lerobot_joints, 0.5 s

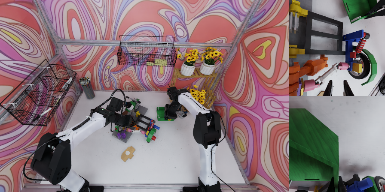R joints 15 127 112 -73 -15 104, 415 -151 82, -3 27 -96, -100 -2 2, 4. L joints -25 92 68 -34 28 -16, 329 67 143, 23 -62 -75, -37 -77 53, 14. Camera -90 15 818, 70 -1 -72, 0 -100 2
{"right_j1.pos": 14.7, "right_j2.pos": 127.0, "right_j3.pos": 112.0, "right_j4.pos": -72.7, "right_j5.pos": -15.2, "right_j6.pos": 103.8, "right_grip.pos": 4, "left_j1.pos": -25.2, "left_j2.pos": 92.1, "left_j3.pos": 68.3, "left_j4.pos": -33.5, "left_j5.pos": 28.1, "left_j6.pos": -15.9, "left_grip.pos": 15}

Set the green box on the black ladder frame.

{"right_j1.pos": 9.4, "right_j2.pos": 112.8, "right_j3.pos": 91.1, "right_j4.pos": -69.1, "right_j5.pos": -15.8, "right_j6.pos": 86.5, "right_grip.pos": 0, "left_j1.pos": -25.2, "left_j2.pos": 92.1, "left_j3.pos": 68.3, "left_j4.pos": -33.5, "left_j5.pos": 28.1, "left_j6.pos": -15.9, "left_grip.pos": 17}
